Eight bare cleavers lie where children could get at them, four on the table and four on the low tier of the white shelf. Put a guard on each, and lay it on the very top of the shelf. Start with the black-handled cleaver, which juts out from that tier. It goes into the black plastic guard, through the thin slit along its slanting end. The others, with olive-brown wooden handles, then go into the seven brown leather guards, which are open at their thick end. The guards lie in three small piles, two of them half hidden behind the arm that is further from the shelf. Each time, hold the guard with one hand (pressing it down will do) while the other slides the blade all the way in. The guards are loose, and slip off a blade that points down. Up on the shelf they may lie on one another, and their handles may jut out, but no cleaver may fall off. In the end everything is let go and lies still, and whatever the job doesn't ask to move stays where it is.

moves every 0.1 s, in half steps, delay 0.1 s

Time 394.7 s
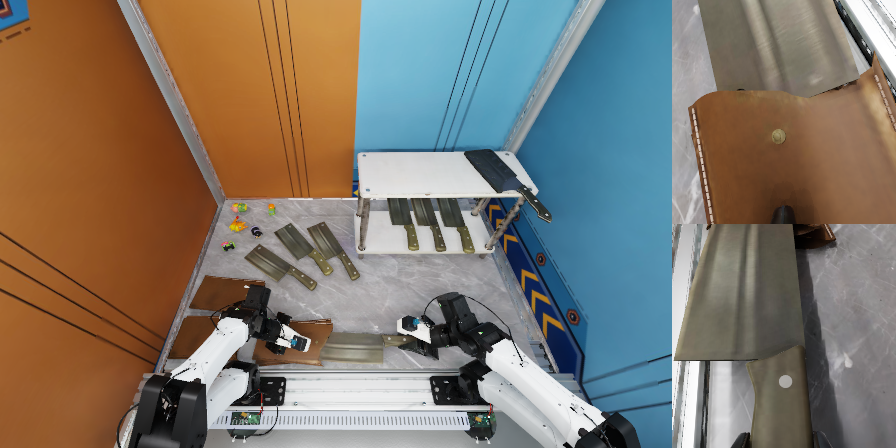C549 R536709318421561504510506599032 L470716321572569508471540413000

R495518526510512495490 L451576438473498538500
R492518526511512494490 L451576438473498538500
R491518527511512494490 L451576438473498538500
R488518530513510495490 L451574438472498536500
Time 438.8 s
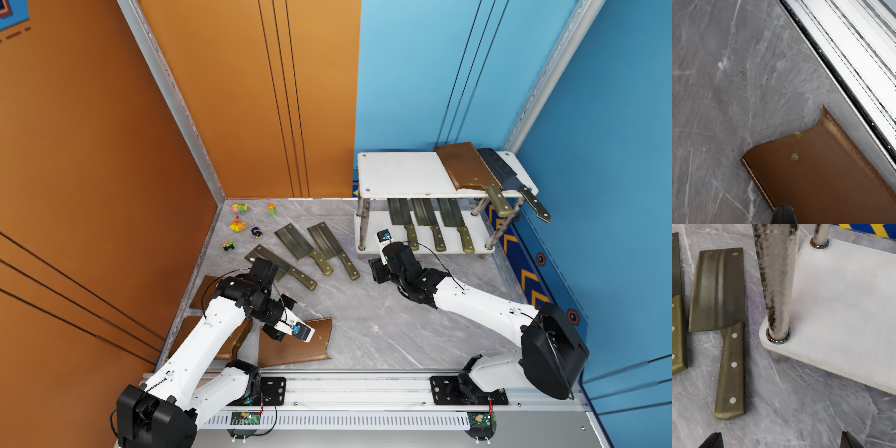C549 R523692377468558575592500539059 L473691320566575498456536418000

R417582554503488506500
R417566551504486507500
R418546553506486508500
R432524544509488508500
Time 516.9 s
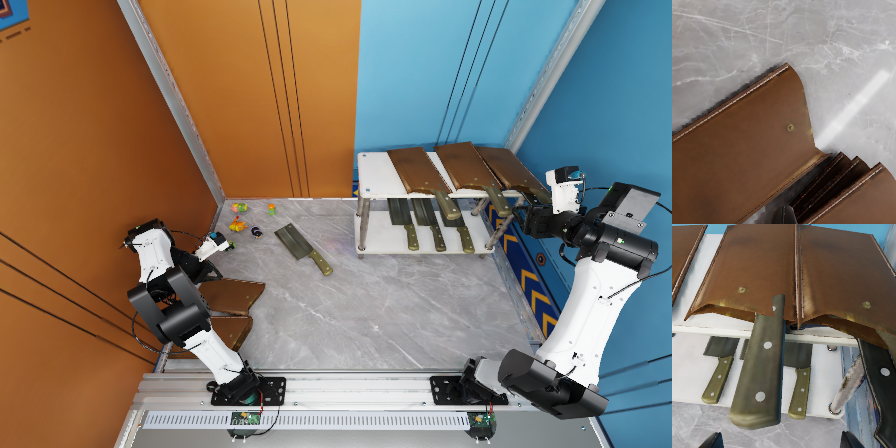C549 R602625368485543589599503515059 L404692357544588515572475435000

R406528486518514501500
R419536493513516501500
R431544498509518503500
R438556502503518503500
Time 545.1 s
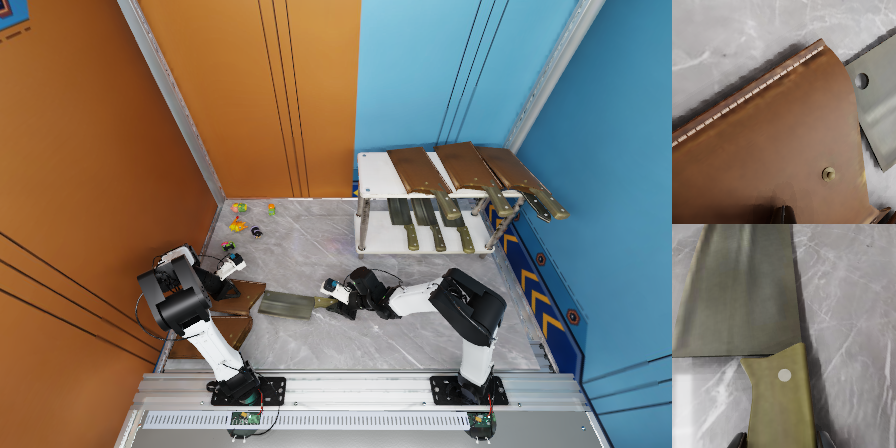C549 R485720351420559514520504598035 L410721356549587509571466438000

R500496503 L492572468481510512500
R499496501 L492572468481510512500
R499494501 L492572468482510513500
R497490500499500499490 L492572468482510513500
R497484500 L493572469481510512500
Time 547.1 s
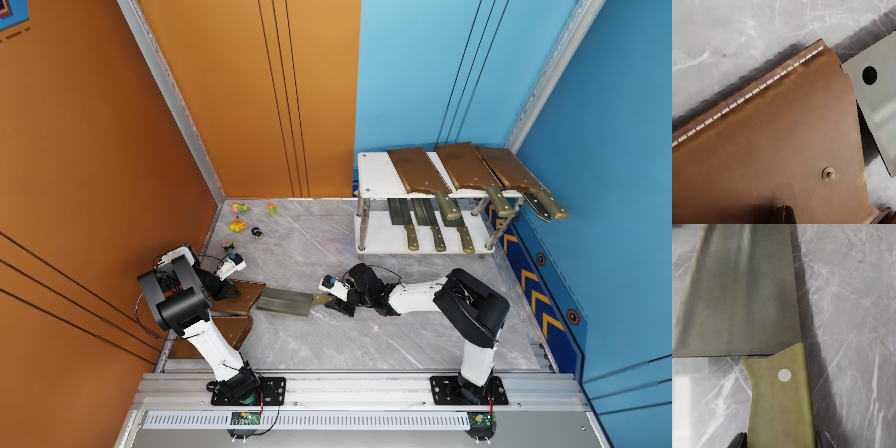C549 R483717352420558515520503598035 L410721356549587509571466438000

R499498499 L492572468481510512500
L493572469481510512500
L492572468481510512500
R496502499497498500490 L492572468481510512500
R493508499 L492572468481510512500
R491510497 L492572468481510512500
R490514496 L493572469482510513500
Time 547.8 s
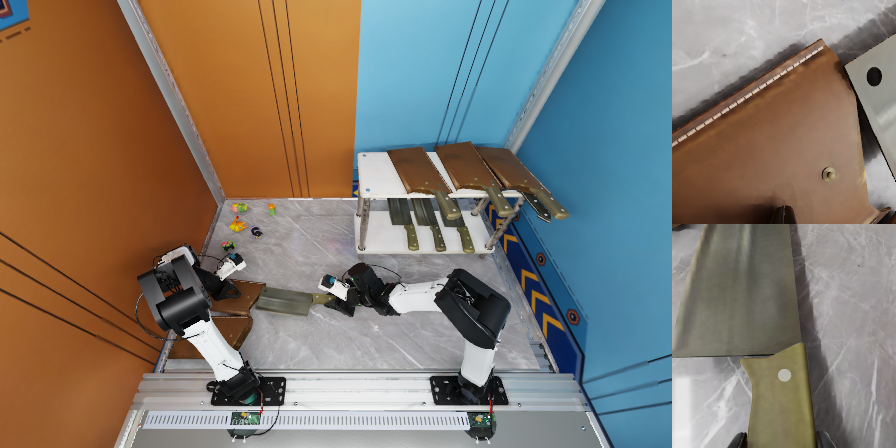C549 R483716352420559515520503598035 L410721356549587509571466438000

R490514496 L493572469481510512500
R490514496 L492572468481510512500
R490514499 L492572468481510512500
R490512499 L492572468482510513500
R493512499 L492572468482510513500
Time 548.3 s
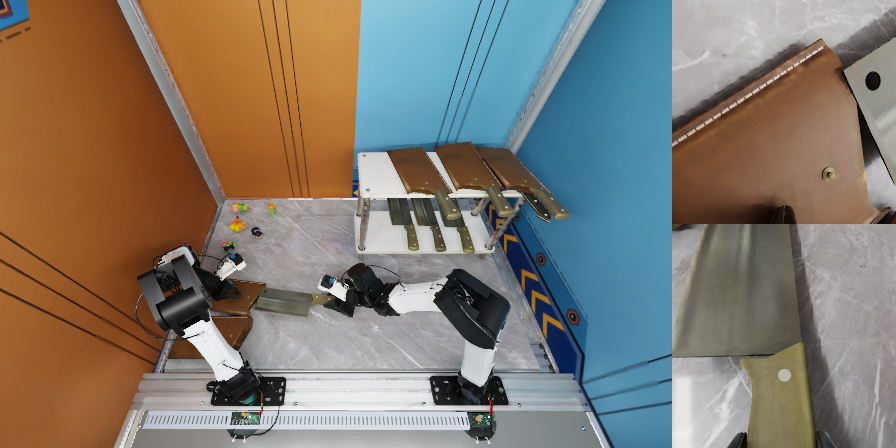C549 R482716352420559514520503598035 L410721356549587509571466438000

R496512499 L492572468481510512500
R496512499 L492572468481510512500
R496512499 L492572468481510512500
R496512499 L492572468482510513500
R494512500 L492572468482510513500
R497512500 L492572468481510512500
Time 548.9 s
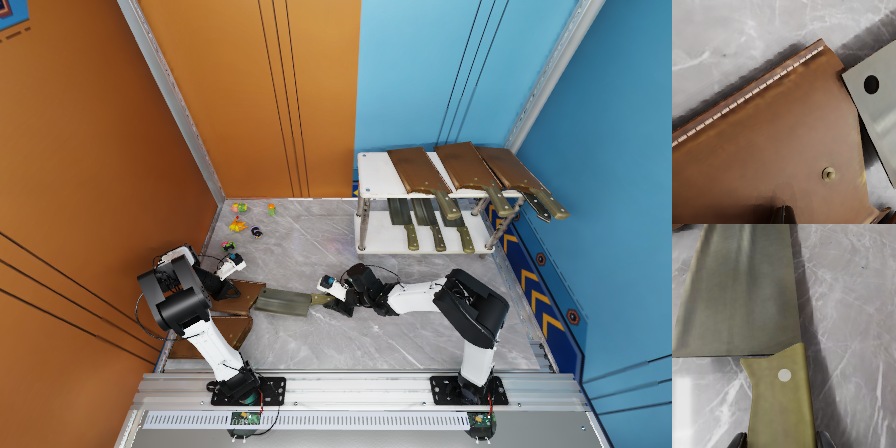C549 R482717352420558514520503598035 L410721356549587509571466438000

R500510500 L492572468481510512500
R501506499 L493572469481510512500
R501506499 L493572469481510512500
R501508499 L492572468481510512500
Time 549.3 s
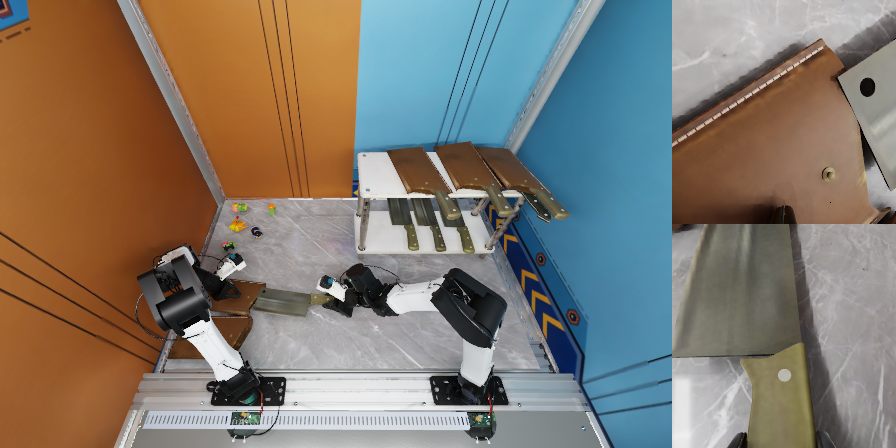C549 R481717352420558514520503598035 L410721356549587509571466438000

R501508499 L492572468482510513500
R501508499 L492572468481510512500
R501508499 L492572468481510512500
R501508499 L492572468481510512500
R501508499 L493572469481510512500
R501506499 L492572468481510512500
L492572468481510512500
L492572468482510513500
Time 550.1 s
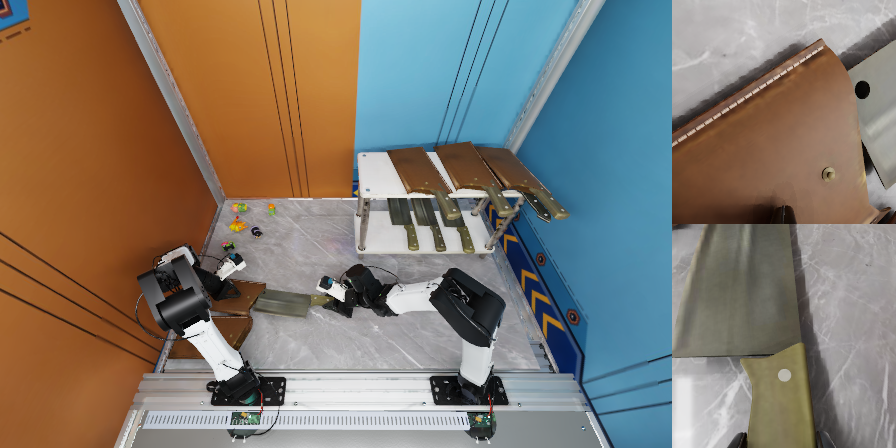C549 R482718352420558514520504598035 L410721356549587509571466438000

L493572469482510513500
R493500504 L492572468481510512500
R486498509 L492572468481510512500
R481500509 L492572468481510512500
R482502505 L492572468481510512500
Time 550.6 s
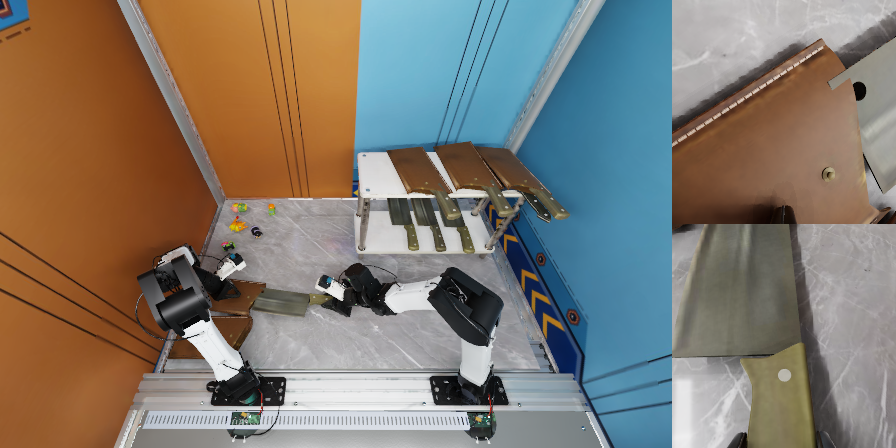C549 R479717353419558514519504598035 L410721356549587509571466438000

R483506503497500500490 L492572468481510512500
R482506502 L493572469481510512500
R482508502 L492572468481510512500
R479508502 L492572468482510513500
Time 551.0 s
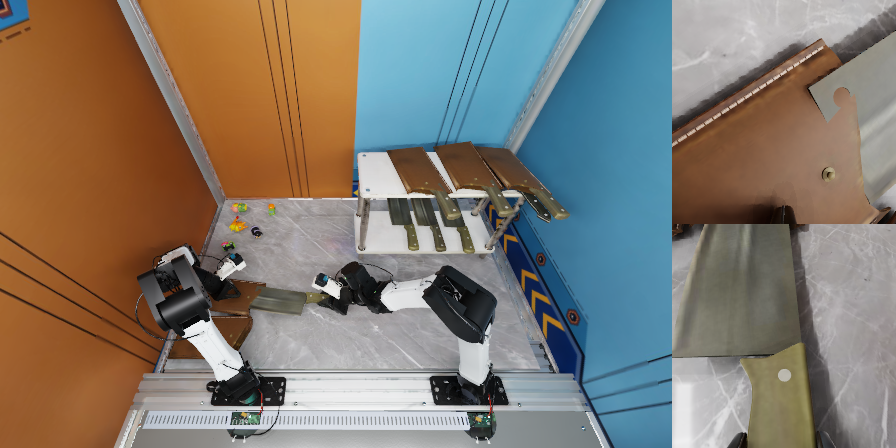C549 R477718354419557513519505598035 L410721356549587509571466438000

R473508502500498500490 L492572468481510512500
R469508504 L492572468481510512500
R469506501 L492572468481510512500
R476500499 L493572469481510512500
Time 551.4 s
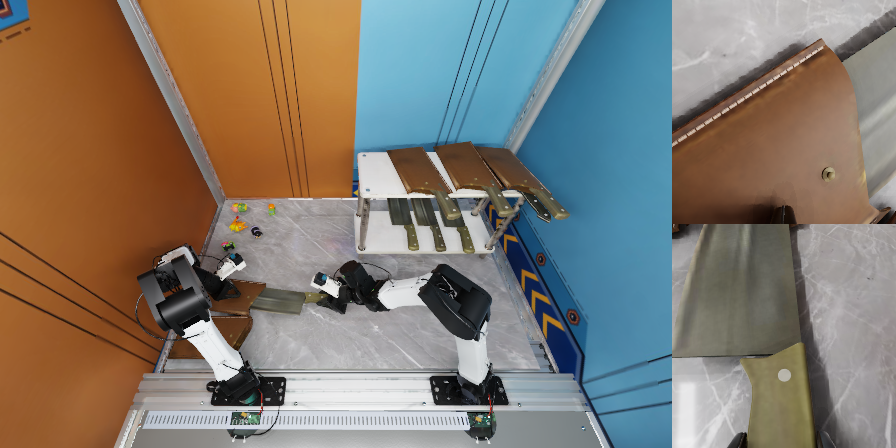C549 R474720354419557510517507598035 L410721356549587509571466438000

R494496503 L493572469481510512500
R499496507 L492572468481510512500
R500496506 L492572468482510513500
R500496506 L492572468482510513500
R500496506 L492572468481510512500
R500496506 L492572468481510512500
R500496506 L492572468481510512500
R500496506 L493572469481510512500
R500496506 L493572469482510513500
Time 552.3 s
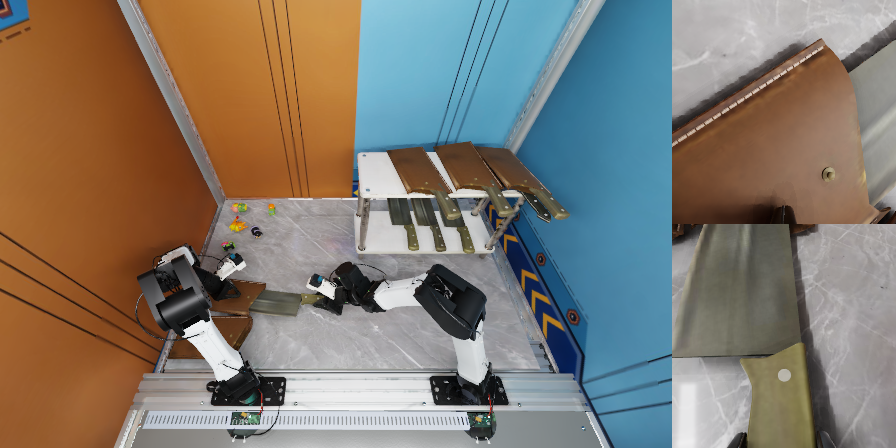C549 R473720354419557511517506598035 L410721356549587509571466438000

R500496503 L492572468482510513500
L492572468481510512500
L492572468481510512500
L492572468481510512500
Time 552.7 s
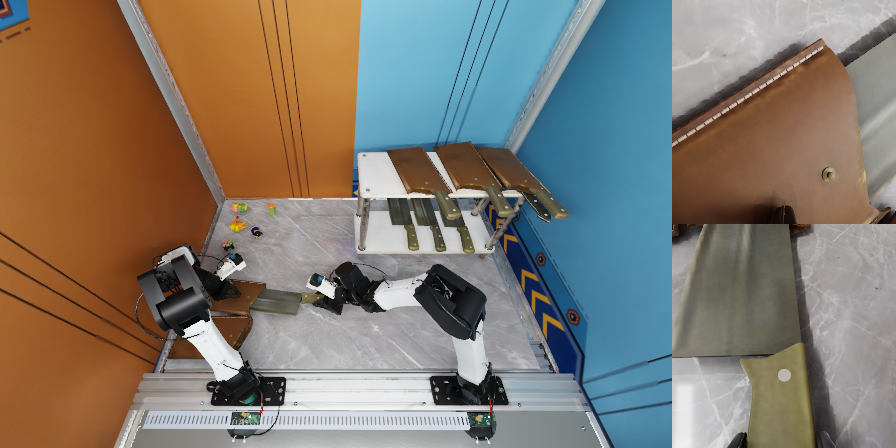C549 R473720355419557512518505598035 L410721356549587509571466438000

R490498502 L492572468481510512500
R480500506501502499490 L492572468481510512500
R466504507 L492572468482510513500
R458510507500502497490 L493572469481510512500
R444510508 L492572468481510512500
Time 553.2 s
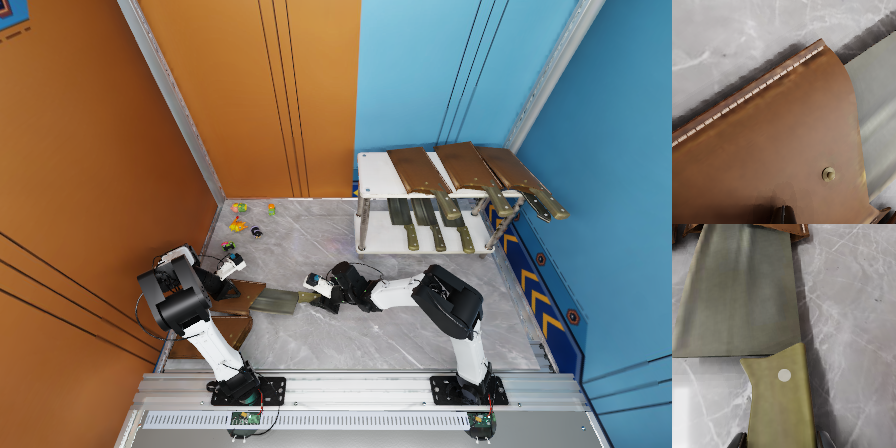C549 R469720355419557513518504598035 L410721356549587509571466438000

R434510510 L492572468481510512500
R424508511 L492572468482510513500
R418508511 L492572468481510512500
R420506513499502499490 L492572468481510512500
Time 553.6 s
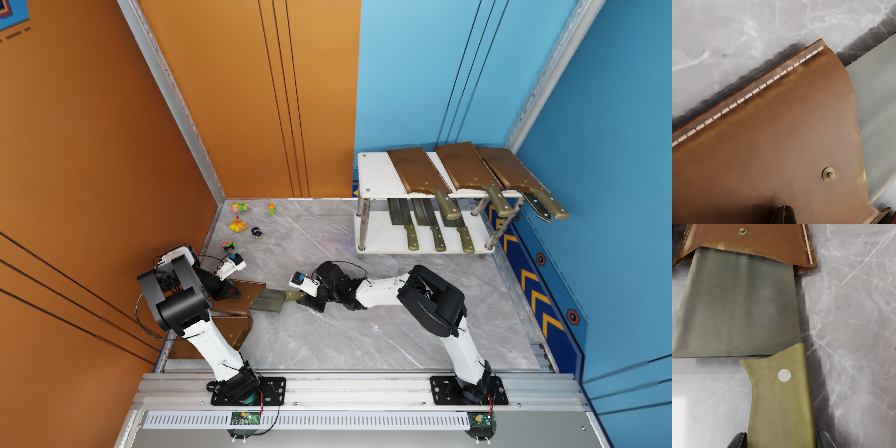C549 R456720357419557513518503598035 L410721356549587509571466438000

R423506513 L492572468482510513500
R430506511499502501490 L492572468482510513500
R435504511500502503490 L492572468481510512500
R449506510 L492572468481510512500
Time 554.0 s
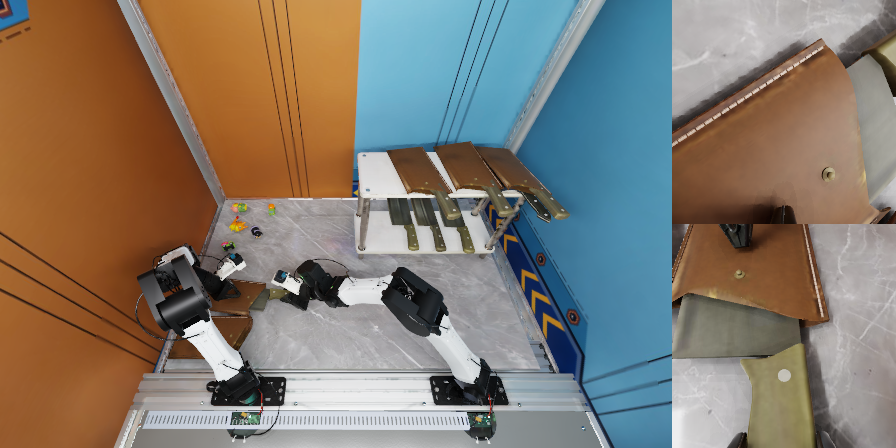C549 R443721359418556513518503598035 L410721356549587509571466438000

R459508509 L492572468481510512500
R472510507 L493572469482510513500
R480510506 L493572469482510513500
R487512505498502496490 L492572468481510512500
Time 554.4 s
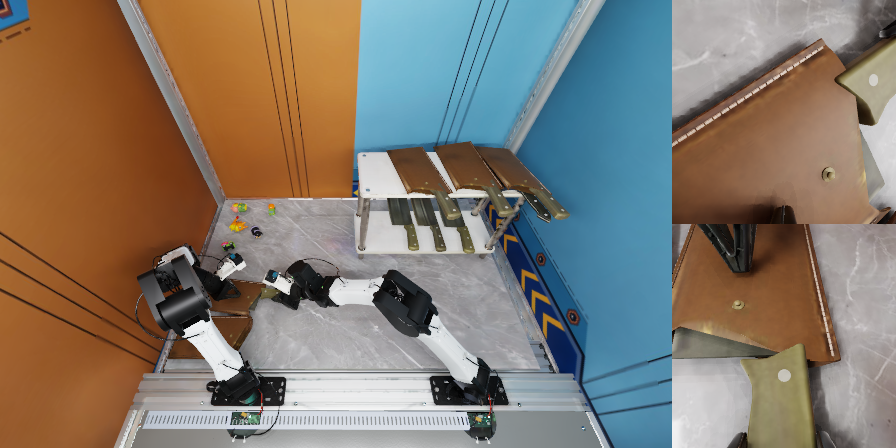C549 R437721360418555513518503598035 L410721356549587509571466438000

R492514503497502492490 L492572468481510512500
R492502503497502489490 L492572468482510513500
R492492503497502489490 L492572468482510513500
R489486503500502492490 L492572468481510512500
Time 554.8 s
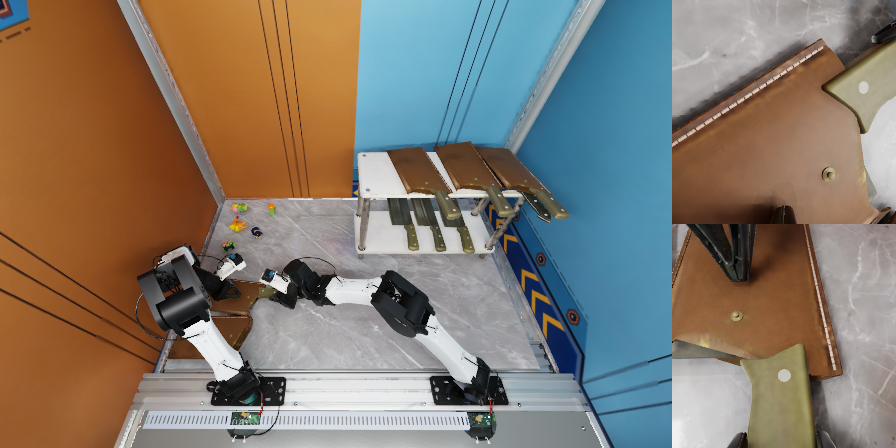C549 R436721360419557513518504598035 L410721356549587509571466438000

R483480506 L492572468481510512500
R478484506503502500490 L493572469481510512500
R472488507504502504490 L492572468482510513500
R468490508506502508490 L492572468482510513500
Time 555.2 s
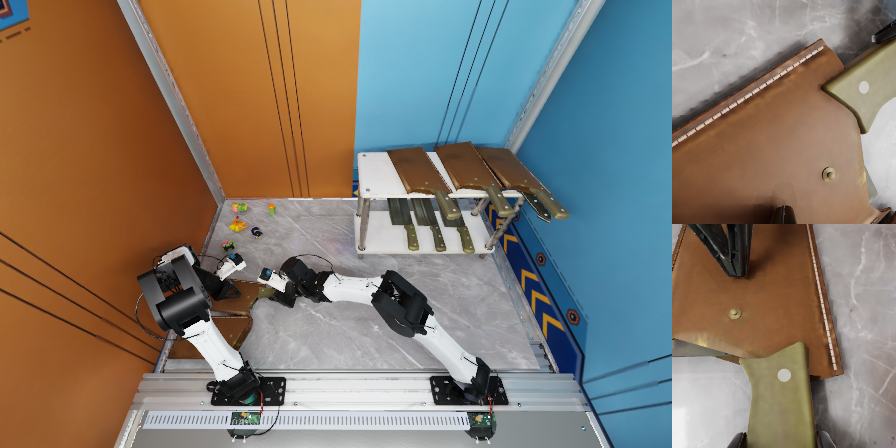C549 R435721360422561512518504598035 L410721356549587509571466438000

R462490508505502510490 L492572468481510512500
R463490507505502510490 L492572468481510512500
R468490508505500510490 L492572468481510512500
R476488508505500510490 L492572468482510513500
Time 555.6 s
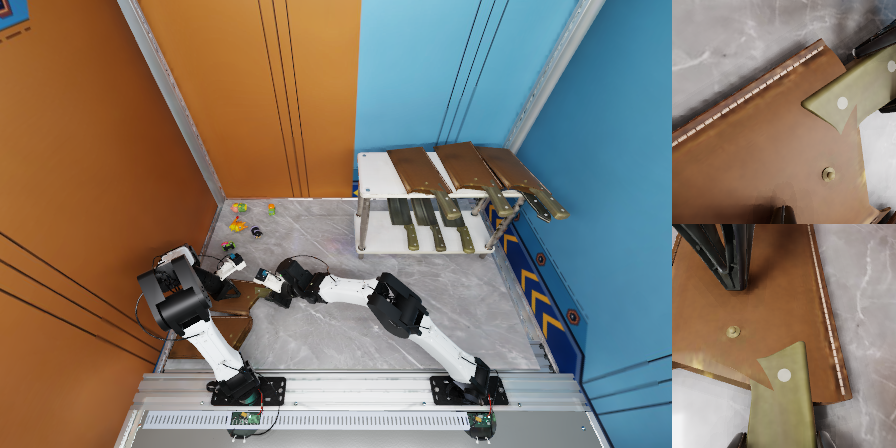C549 R432722360421560513518504598035 L410721356549587509571466438000

R482488508505502510490 L492572468482510513500
R482486508505502510490 L492572468481510512500
R482488508505502510490 L492572468481510512500
R482488508505502510490 L492572468481510512500
R482488508505502510490 L492572468482510513500
R482488508505502510490 L492572468482510513500
R482488508505502510490 L492572468482510513500
R490486505503502506490 L497528483490504507500
R500486503501502501490 L500484500500500500500
R499488501 L499464499
R499486501 L497446497
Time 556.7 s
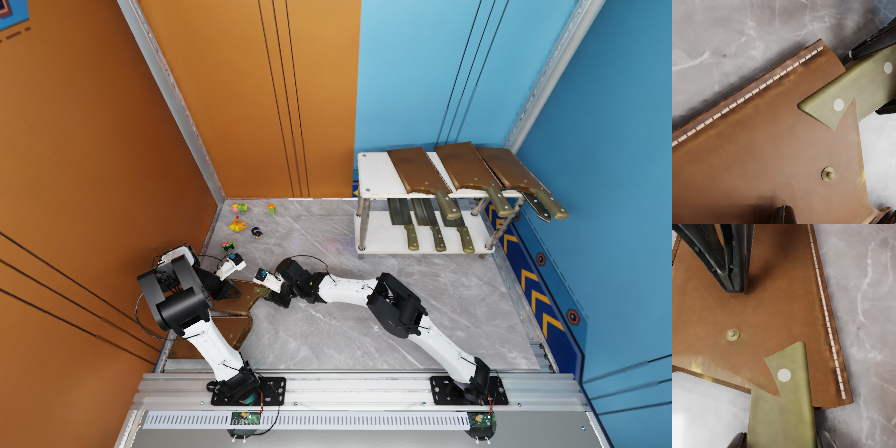C549 R431722360421560512518504598035 L410720357549587509571466438000

R499488501 L500412492500500506500
R499488501 L499384483500500508500
R497464509506502514490 L494378454501496517500
R498440514509502525490 L487386425499492524500
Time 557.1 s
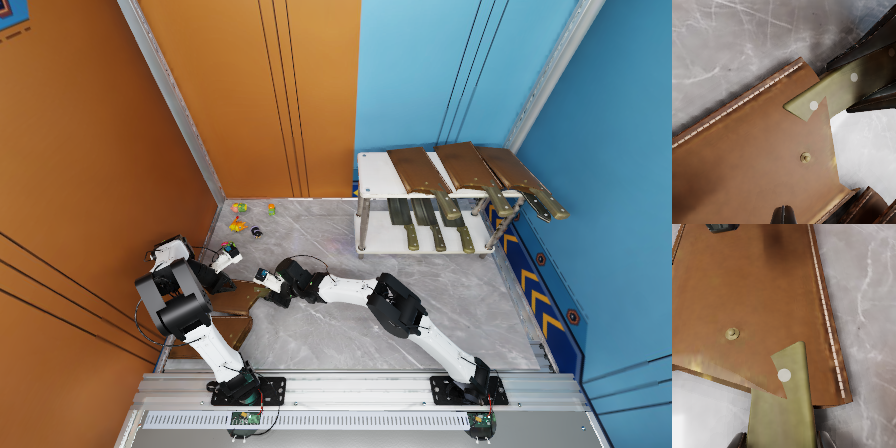C549 R431722360421560513519504598035 L409706357545588512572472437000

R521418530511508538490 L482412393498488531500
R544394546513510548490 L479432379496486537500
R573372565516514553490 L478450373493488540500
R590354589521520560490 L474456375492490541500
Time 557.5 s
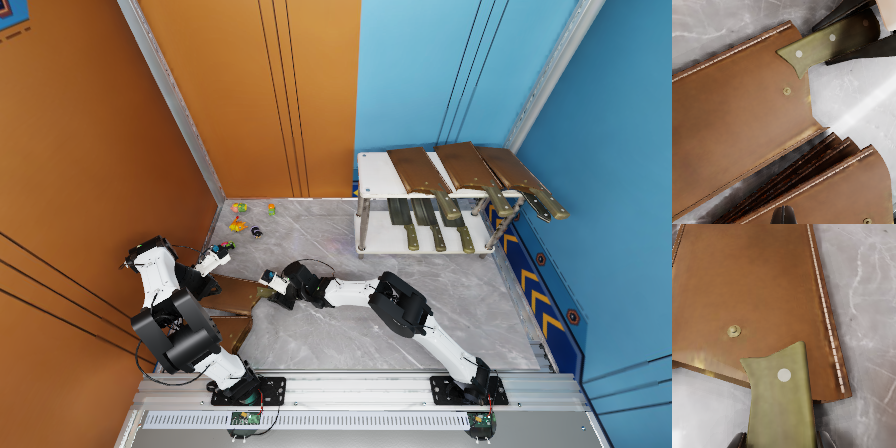C549 R438721362415551516521505598035 L404691342527594520582489443000

R600338598525524564490 L473464391491494536500
R601328594528524564490 L478470403490498532500
R597316571531522561490 L483480424488502524500
R598314550530520555490 L488488437489504520500
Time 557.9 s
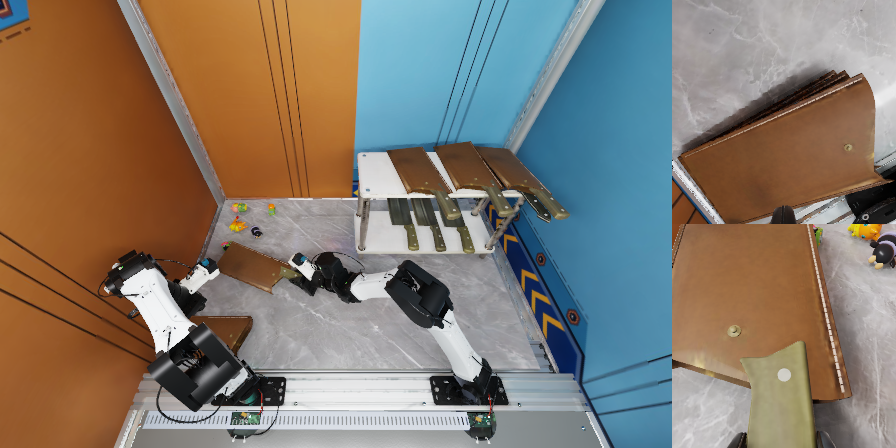C549 R457711377412533533536505593035 L400684328509598520585503448000

R602310529530520547490 L493496458491504513500
R604310517527522541490 L496502475493504507500
R603312503525524534490 L499506486493504504500
R606320498522526529490 L498506490496504504500
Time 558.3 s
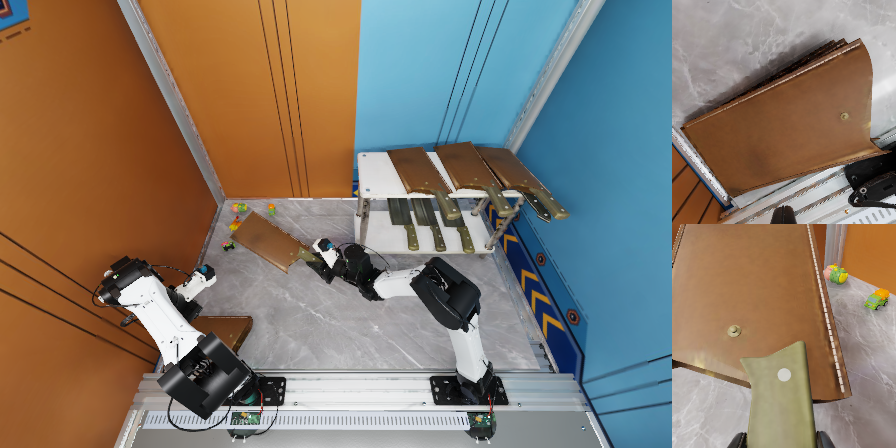C549 R472691380412517544545504589035 L399682323505598518585506448000

R610330490518530522490 L498506490
R613342487513532515490 L498506490
R615360484506536508490 L500506492
R618380484500536503490 L500506492
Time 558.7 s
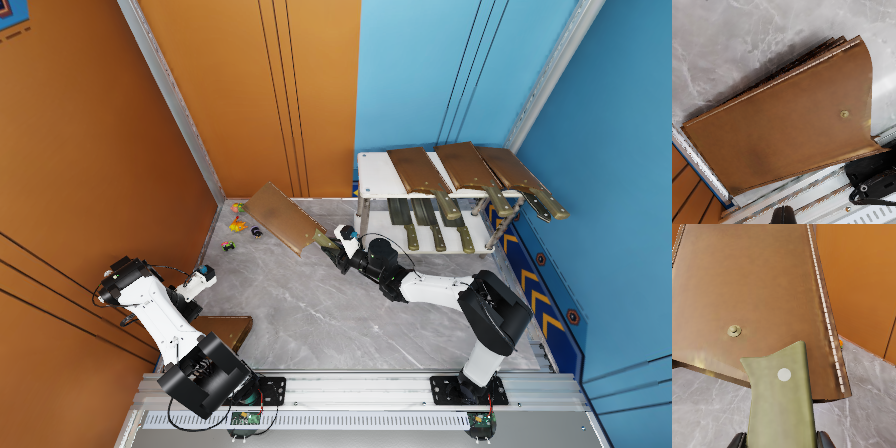C549 R487663377416504554554501584035 L399682323504598518585506447000

R626404488494538497490 L500506492
R631422491490540493490 L500506492
R634436494487540491490 L500506492
R633438495485540489490 L497504494
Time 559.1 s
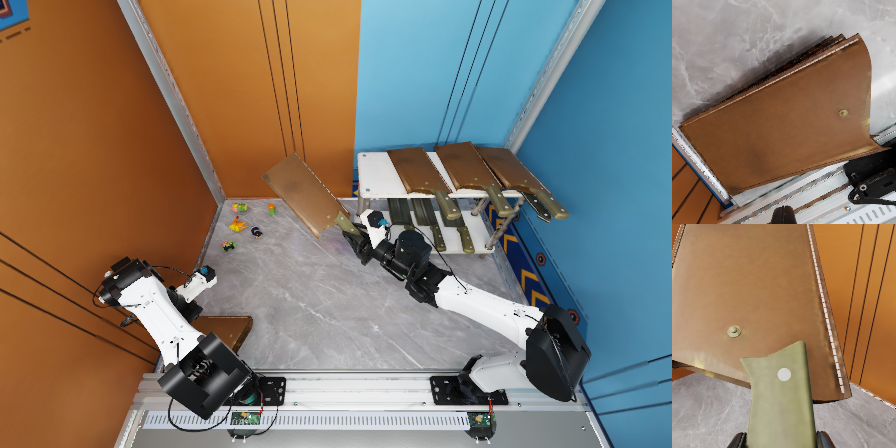C549 R505645373425502566566501575035 L399683323504598517584506447000

R633430498485540489490 L497502497
R634414499488540492490
R640408496490540493490
R644410495488538495490
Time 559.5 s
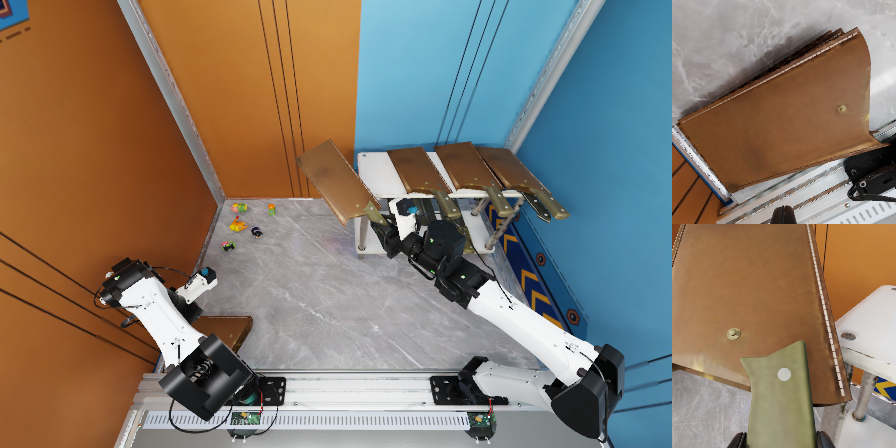C549 R524633373437510577578502563035 L399683322504599517584506446000

R646424496487538493490
R647438497484536491490
R646456499481532491490
R641466498478528491490
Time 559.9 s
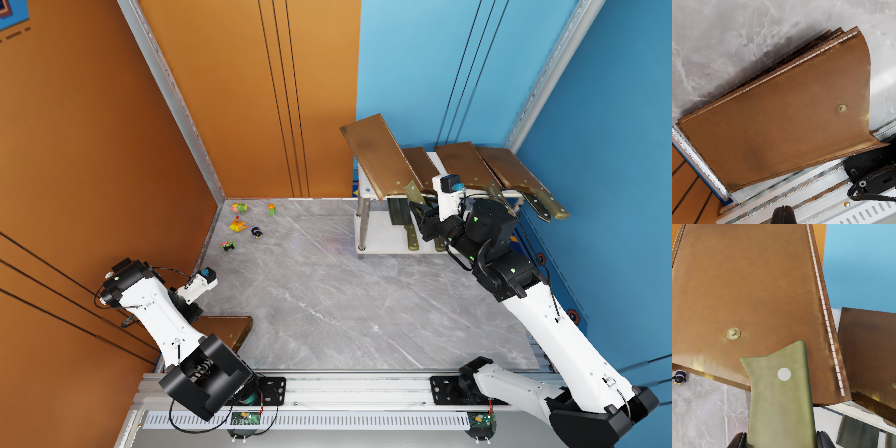C549 R549619375456515588590503544035 L399683322504599516584506446000

R637478499477524490490
R629486505476520488490
R626502511471516490490
R624514514470512491490
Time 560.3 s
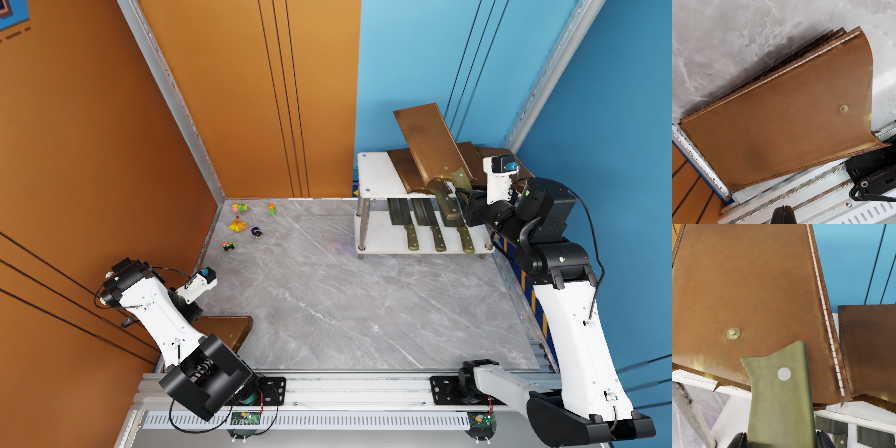C549 R575612377474525593596503526035 L399683322503599517584506446000

R622522515469510493490
R617522516469508495490
R614526516467508497490
R612530514466508498490
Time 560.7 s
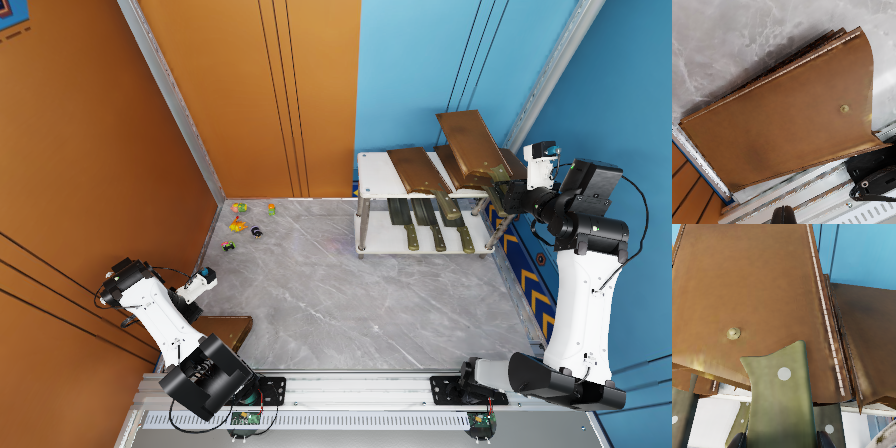C549 R600614381487540591599504512035 L399683322503599517584506446000

R594552511465506500490
R574572509463502501490
R531590502463496504490
R503592500466494504490
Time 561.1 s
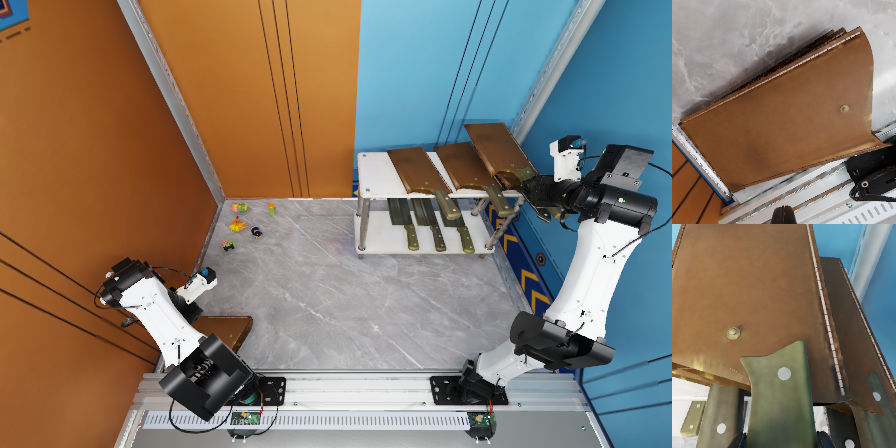C549 R616622385494554584600505503035 L399683322503599517584506446000

R490578496473494502490
R488572495476494502490
R491560497479496502490
R492558500479496505490
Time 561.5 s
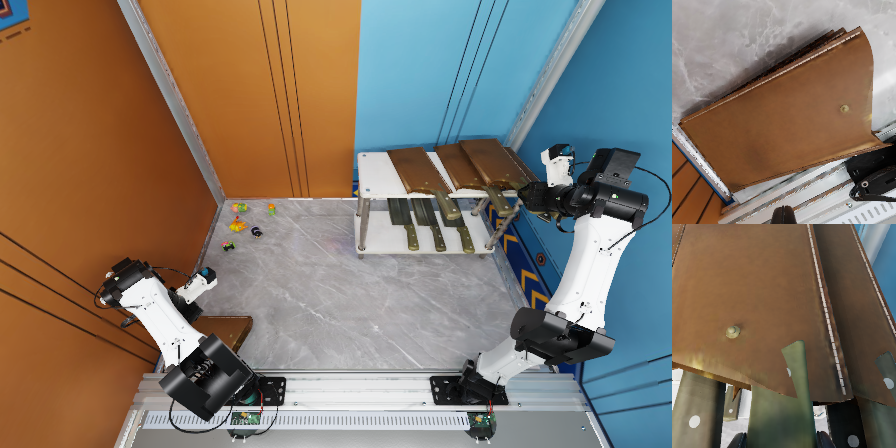C549 R616626385494558581600504504035 L399683322503599517584506446000

R490556505479496505490
R492554509479496508490
R492554509479496508490
R493554507479496508490
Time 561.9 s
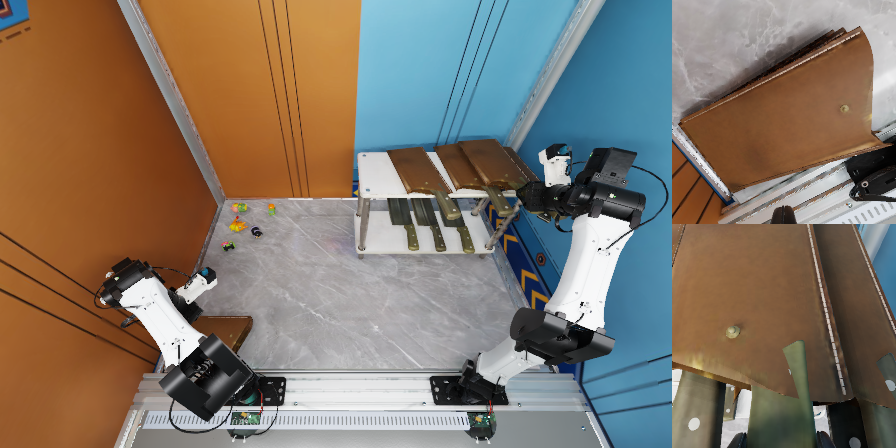C549 R616626386495559581600503504035 L399683322503599517584506446000

R493556502479496508490
R494554500481496509490
R494554500481496509490
R494554500481496509490
R494554500481496509490
R494554500481496509490
R494554500481496509490
R494552500481496509490
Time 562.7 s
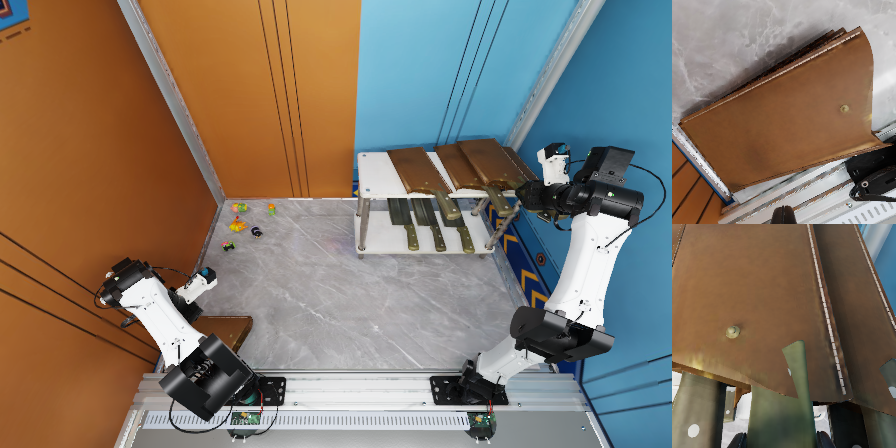C549 R615626386495559581600502505035 L399683322503599517584506446000

R493552499481498509490
R494550497481498509490
R496548496481500509490
R496548496481500509490
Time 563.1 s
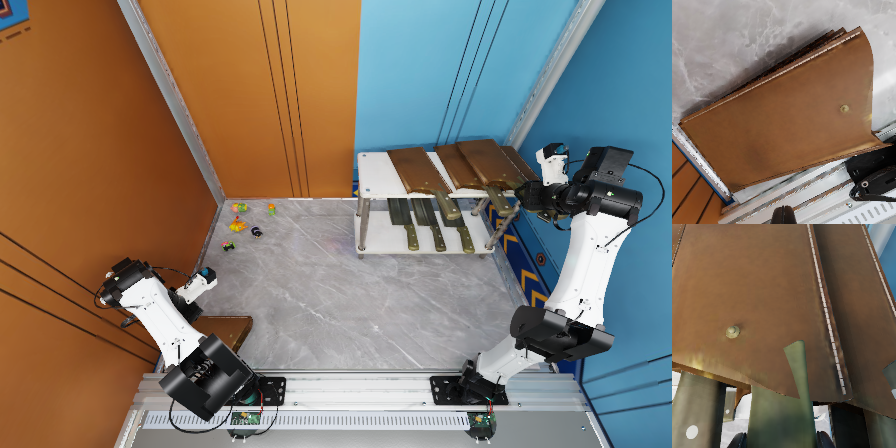C549 R615627387494559580600502506035 L399683322503599517584506446000

R496548496482500511490
R490530488486498509525
R484512479490498507525
R484512479490498507523
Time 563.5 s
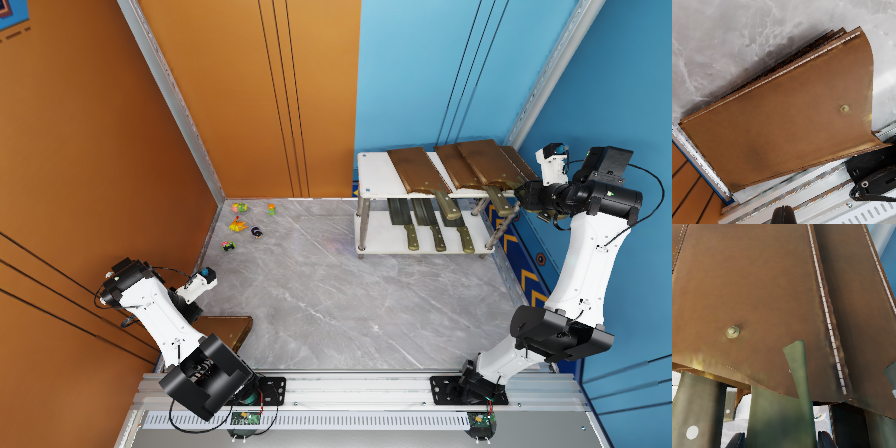C549 R615628387493560580600503507058 L399683322503599517584506446000

R488508478492500506500
R494486465494502503500
R497466451497502500500
R497444421504502496500
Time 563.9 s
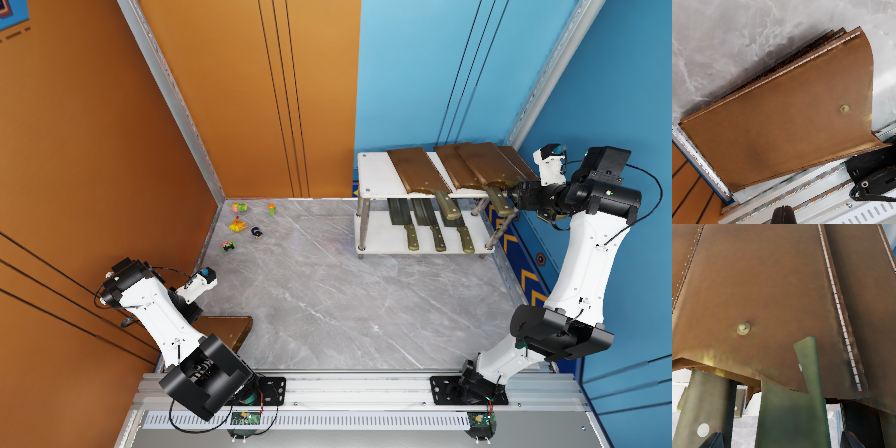C549 R613625386491559580600504508059 L399683322503599517584506446000

R499440395507502493500
R486474389505502494500
R468496391505500494500
R450524404504498496500
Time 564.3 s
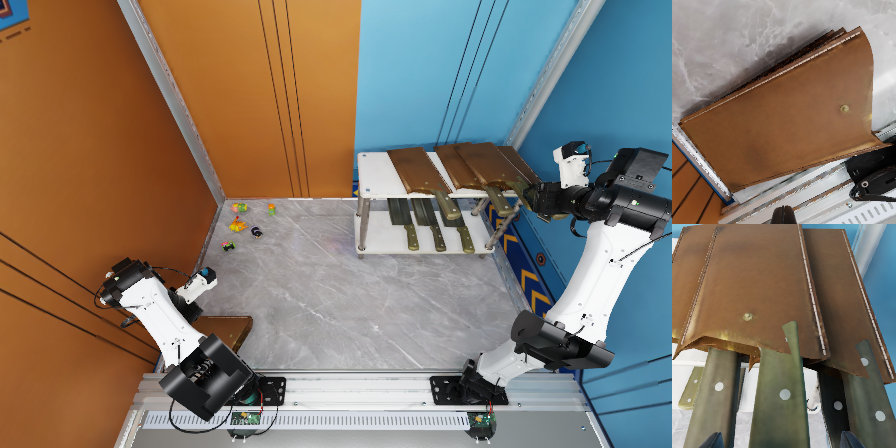C549 R614619373494555583600501506059 L399683322503599517584506446000

R452536423507500496500
R458550445507500496500
R462560456508502497500
R462566470508504497500
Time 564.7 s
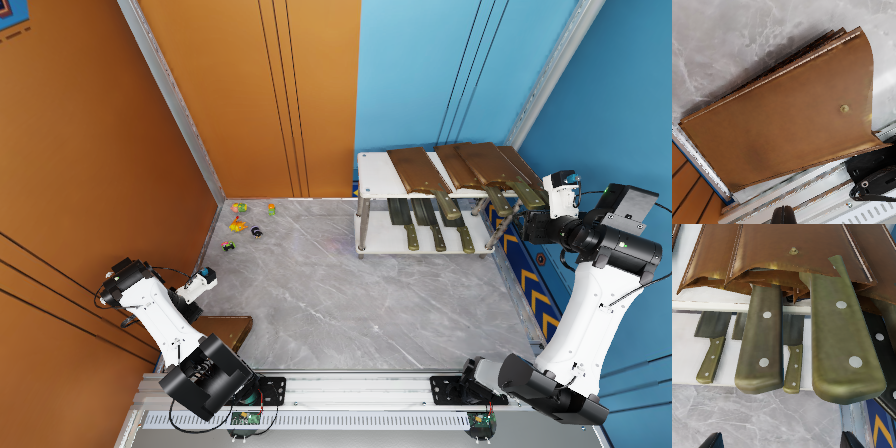C549 R605628362492553584600500509059 L399683322503599517584506446000

R464572477508506497500
R470580488510510495500
R476588497511512497500
R478598509510514498500
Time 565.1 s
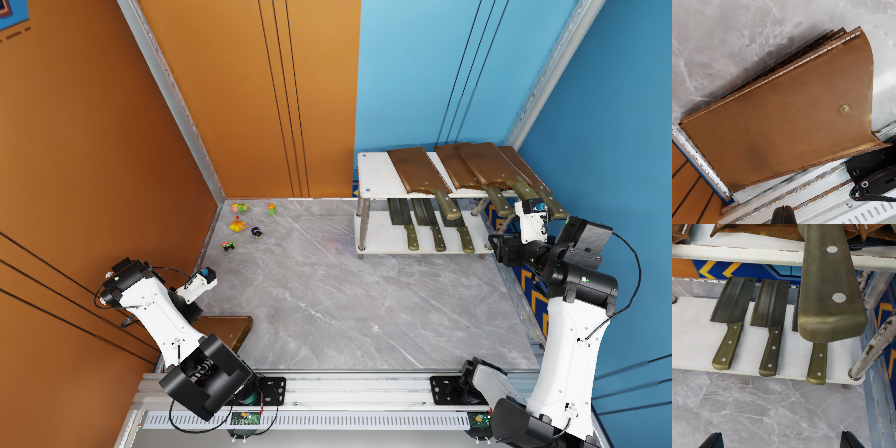C549 R595644360489551585599501513059 L399683322503599517584506446000

R479602519511516497500
R476602532511518497500
R477598539513520498500
R476590552513524498500
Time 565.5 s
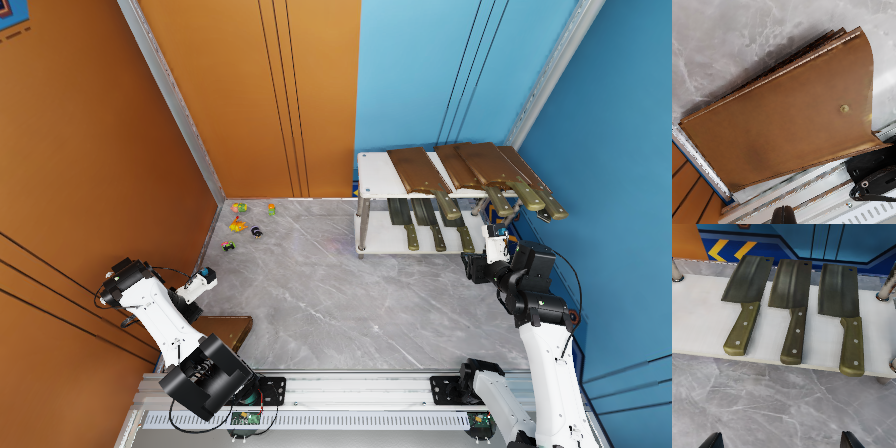C549 R584665362485550585599501516059 L399683322503599517584506446000

R478584562513526498500
R476568582511526497500
R478560597510528498500
R480542610507528498500
